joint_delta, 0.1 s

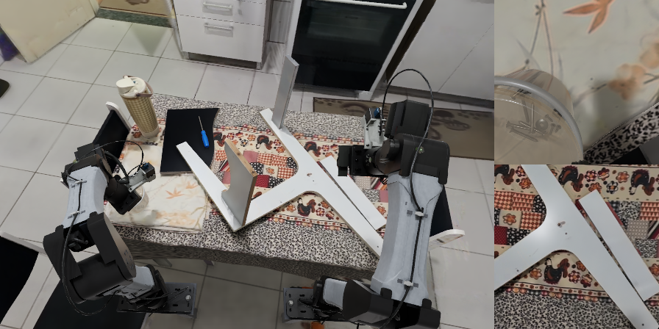R joints -12 78 99 -83 -6 -11, 282 -271 309, 48 1 -88, 2 -100 0, 92. L joints 28 85 60 -60 11 69, 246 327 93, 16 -14 -98, -66 -75 0, 2. Camera -86 -3 891, 52 0 -86, 4 -100 2

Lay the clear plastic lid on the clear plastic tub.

L507505486512503497498
